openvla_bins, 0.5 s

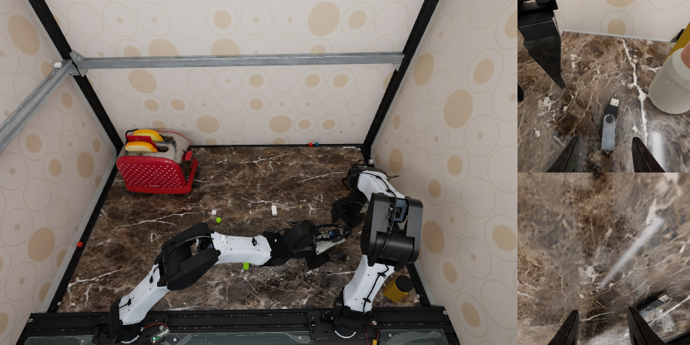R 285 185 903, -12 71 70, 56 63 -54, 46. L 232 255 841, 83 21 51, 19 76 -63, 46. Camera 867, 0 -65 -76

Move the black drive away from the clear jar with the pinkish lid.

128 128 128 128 128 128 124 150 130 137 126 145 149 123
